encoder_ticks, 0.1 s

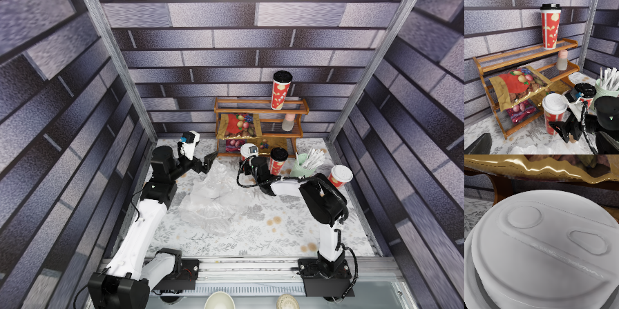R joints 37 116 66 27 21 9, 478 -26 122, 90 21 -37, 23 -97 0, 94. L joints -8 61 58 -6 29 3, 340 168 371, 78 -61 -13, -62 -79 0, 95. Camera -125 69 899, 64 0 -77, 0 -100 0
2474,3366,2797,2355,2291,2150,94,1954,2739,2711,1981,2383,2085,95

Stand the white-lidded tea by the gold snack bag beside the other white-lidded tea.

2458,3403,2850,2347,2280,2145,95,1954,2739,2711,1981,2383,2085,95
